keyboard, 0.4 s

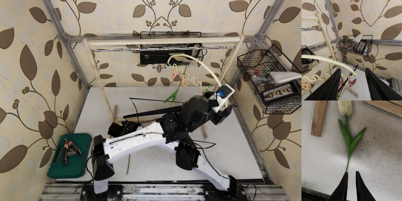R -123 823 357, -10 97 24, 94 2 34, 17. L 273 441 362, 83 3 56, 55 9 -83, 59. Camera 892, -1 77 64, 100 1 0

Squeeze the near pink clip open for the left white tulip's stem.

R> a6 f5 k6 e5 j4
